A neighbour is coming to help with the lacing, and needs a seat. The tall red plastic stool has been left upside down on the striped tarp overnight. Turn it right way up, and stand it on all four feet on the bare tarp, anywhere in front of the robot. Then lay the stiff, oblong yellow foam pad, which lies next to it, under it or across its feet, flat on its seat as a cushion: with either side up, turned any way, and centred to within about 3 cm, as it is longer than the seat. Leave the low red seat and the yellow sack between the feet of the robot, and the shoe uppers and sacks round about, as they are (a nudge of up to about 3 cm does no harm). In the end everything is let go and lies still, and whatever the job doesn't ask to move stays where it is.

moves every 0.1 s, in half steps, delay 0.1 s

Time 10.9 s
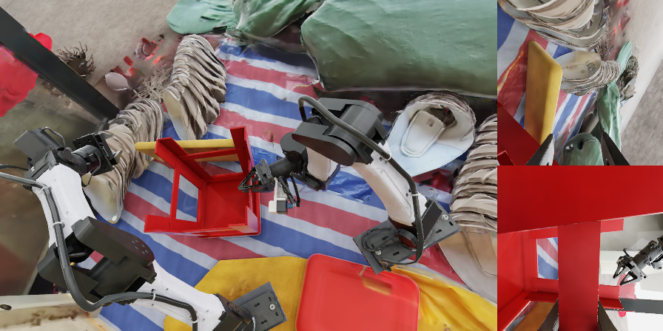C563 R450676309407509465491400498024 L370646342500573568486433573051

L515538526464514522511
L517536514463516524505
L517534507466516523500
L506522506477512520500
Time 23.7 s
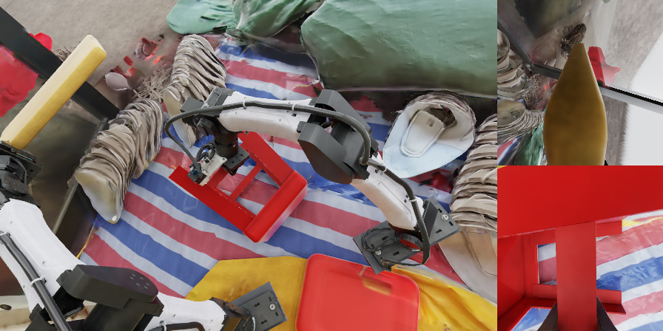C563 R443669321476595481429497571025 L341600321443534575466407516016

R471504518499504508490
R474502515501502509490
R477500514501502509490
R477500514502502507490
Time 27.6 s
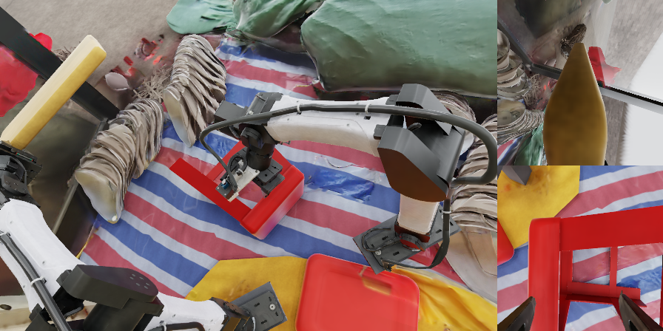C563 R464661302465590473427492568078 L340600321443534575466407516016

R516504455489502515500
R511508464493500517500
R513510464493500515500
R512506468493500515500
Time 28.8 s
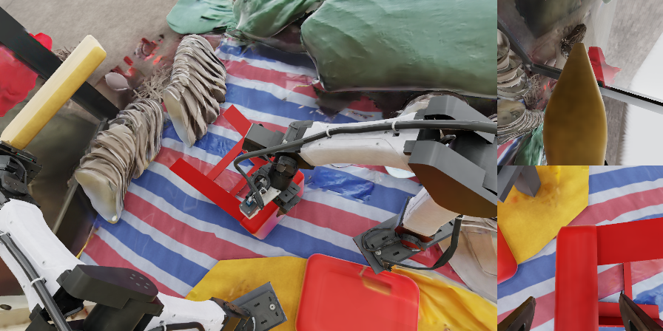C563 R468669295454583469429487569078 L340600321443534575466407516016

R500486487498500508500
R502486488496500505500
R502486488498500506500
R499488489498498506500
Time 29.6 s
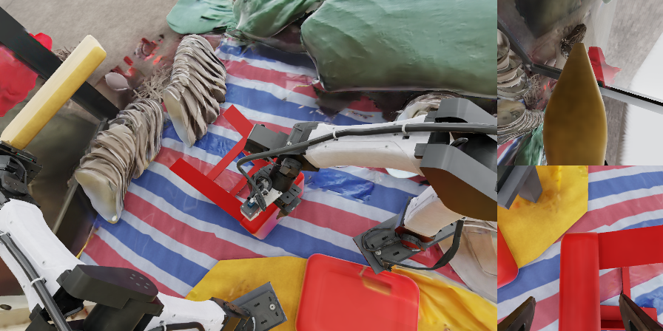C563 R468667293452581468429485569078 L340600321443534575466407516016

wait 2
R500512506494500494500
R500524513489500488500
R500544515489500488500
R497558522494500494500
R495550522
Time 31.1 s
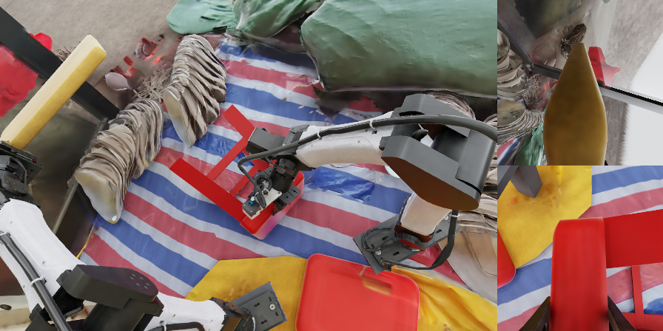C563 R468676294454581464429491569046 L340600321443534575466407516016

R506520508499498496460
R501474504496504492490
R493428502495510490490
R471392499491526489490
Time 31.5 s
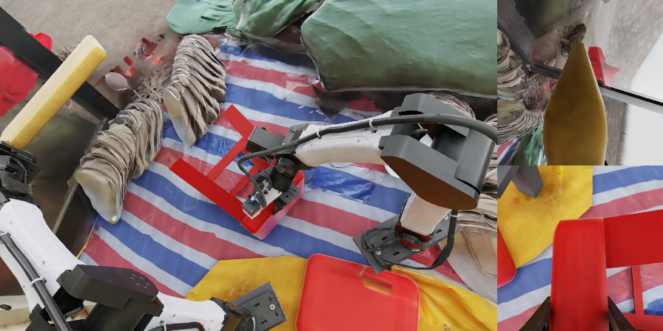C563 R469673295457582462428494569046 L340600321443534575466407516016

R451374495488540490490
R435364498486550491490
R428358502487556496490
R419364510485556500490
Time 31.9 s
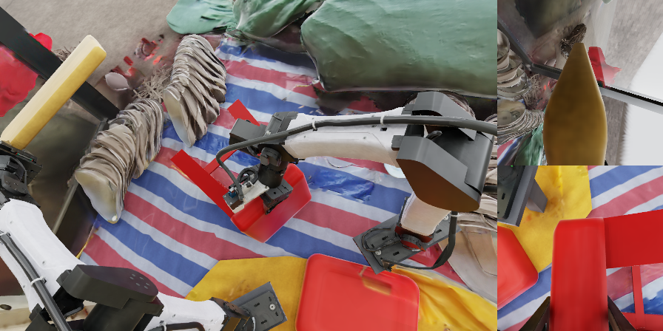C563 R464659293461584463443509582045 L340600321443534575466407516016

R417376509483554501490
R424396509479554500490
R429408511477554499490
R433410514477554501490
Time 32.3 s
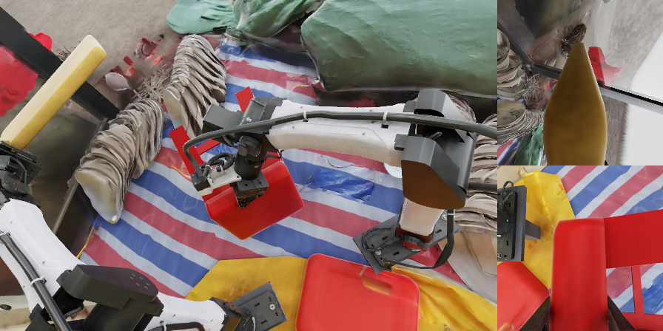C563 R453648295456583467466519592046 L340600321443534575466407516016

R434408517476552503490
R437406520475552505490
R439406520473550506490
R442408524472550510490
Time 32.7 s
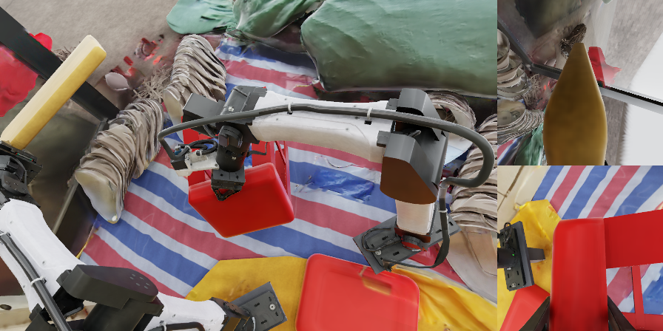C563 R445641299451582469491531595046 L340600321443534575466407516016

R445408527471550512490
R451408529469550513490
R451404535467550517490
R455404536467550519490
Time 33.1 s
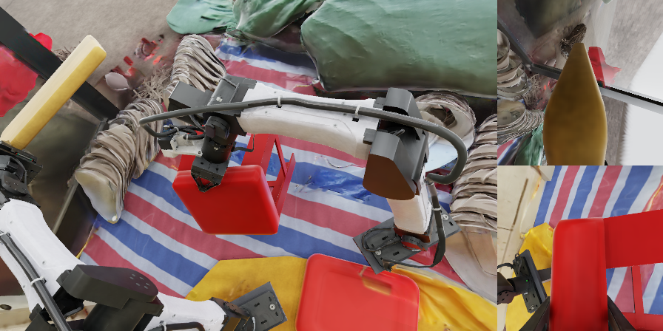C563 R438636304445579472515542590046 L340600321443534575466407516016

R457402537466548523490
R459402535465546525490
R464402535462544526490
R468406534462544528490
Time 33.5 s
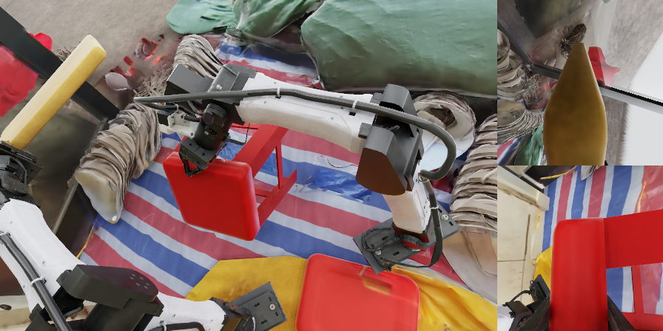C563 R433632311436573477534554577046 L340600321443534575466407516016

R471408531463542530490
R478414529463540532490
R491424522459540529490
R501422517458538533490
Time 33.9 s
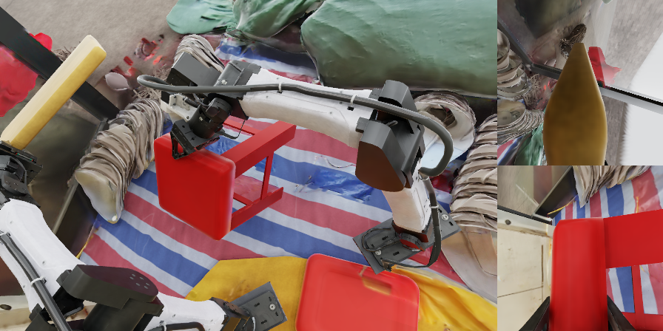C563 R427631320425564484544567560046 L340600321443534575466407516016

R503402516461538538490
R509388511463536543490
R510382509466536548490
R510392507465534550490
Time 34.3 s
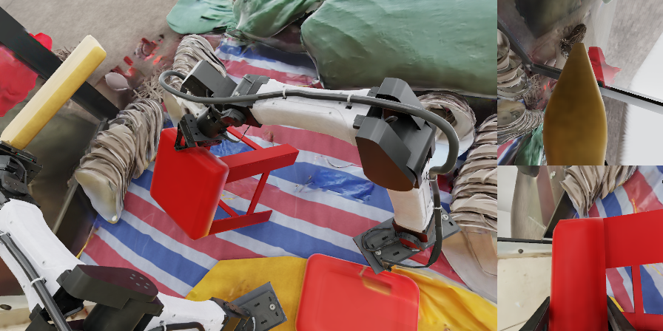C563 R425633326415552492545580539046 L340600321443534575466407516016

R512404508466532548490
R516418509466532548490
R515426511466532548490
R517430512467532550490
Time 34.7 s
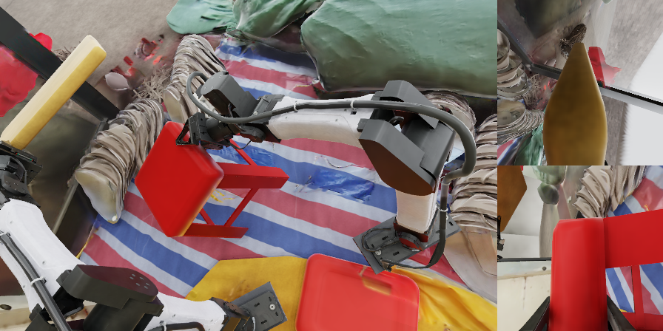C563 R426636328406535500534592521046 L340600321443534575466407516016

R517434514469530553490
R519440514470528555490
R518454516469526557490
R512484514473520544490
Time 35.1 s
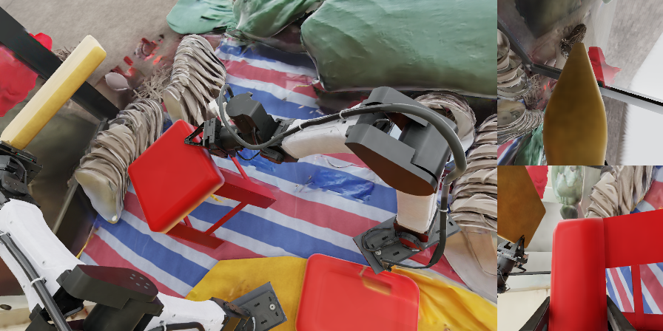C563 R429637329401511511512599508046 L340600321443534575466407516016

R506524514474514528490
R502540513480510517490
R498508512486510517490
R494482513494508519490
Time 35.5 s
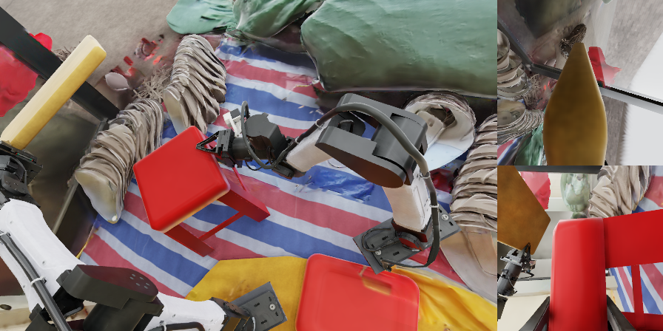C563 R431650330401507513507600499046 L340600321443534575466407516016

R494482513496508518490
R494490513495506515490
R494492511496506513490
R494494511494506511490
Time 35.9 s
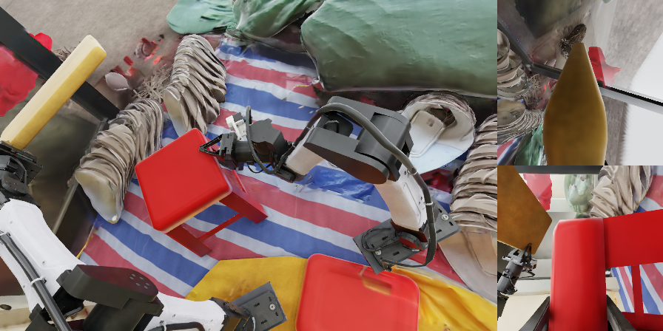C563 R430653330401503514503600500046 L340600321443534575466407516016

R494496511495506509490
R496498511494506506490
R496502511494506506490
R495504509494506505490
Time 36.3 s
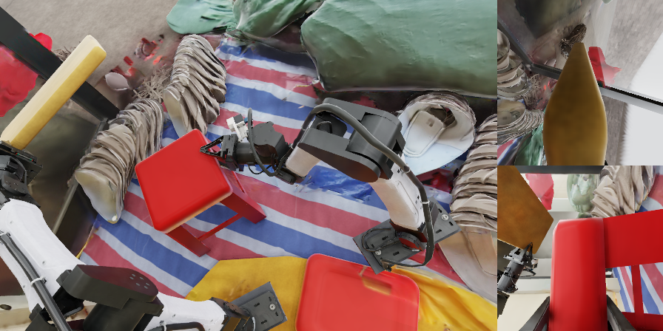C563 R430654330401501513501600500046 L340600321443534575466407516016

R495508509492506504490
R497506510493508502490
R496504511493508502490
R496504511493508502490
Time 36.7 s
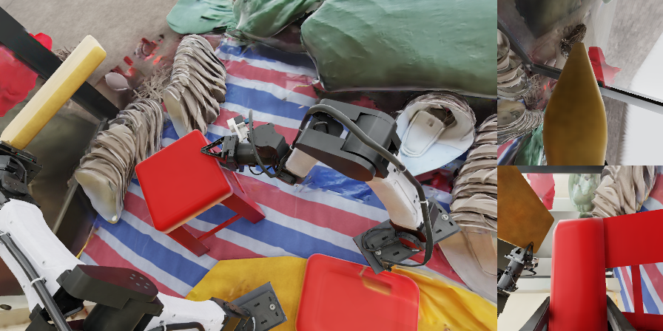C563 R430655330401500513500600500046 L340600321443534575466407516016

R496504511493508502490
R496502511493508502490
R496502511493508502490
R496502511494508500490
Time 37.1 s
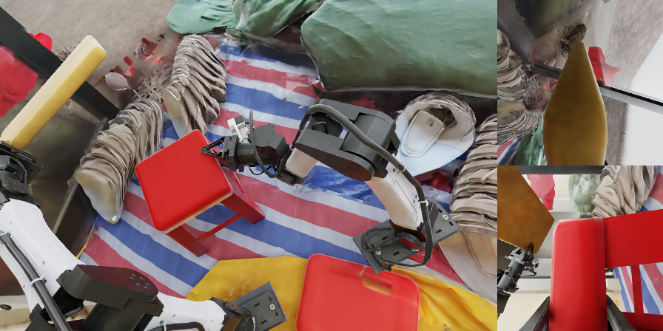C563 R430655330401500514499600500046 L340600321443534575466407516016

R496502511494506500490
R498500512496506501490
R499500510496504501490
R498500508496504501490
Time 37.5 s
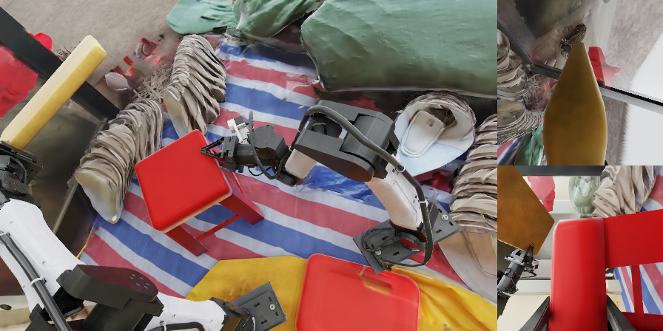C563 R430655330401499515499600500046 L340600321443534575466407516016

R498500506
R498500506
hold
hold
